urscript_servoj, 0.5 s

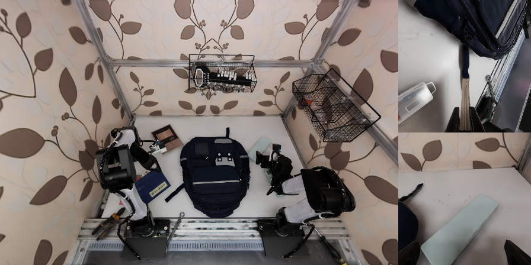R joints -2 88 12 58 -2 2, 356 -308 95, 95 1 -30, -1 -100 -5, 93. L joints 14 105 75 -90 33 67, 238 271 130, -28 -62 -74, -59 -49 64, 9. Camera -140 68 880, 64 0 -77, 0 -100 0
servoj([-0.0281, 1.5321, 0.2031, 1.0138, -0.0313, 0.0420]) # right
rq_move(0) # right
servoj([0.2405, 1.8290, 1.3128, -1.5766, 0.5710, 1.1612]) # left
rq_move(229) # left

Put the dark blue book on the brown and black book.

servoj([0.2513, 1.7922, 1.3179, -1.5928, 0.5813, 1.1237]) # left
rq_move(255) # left
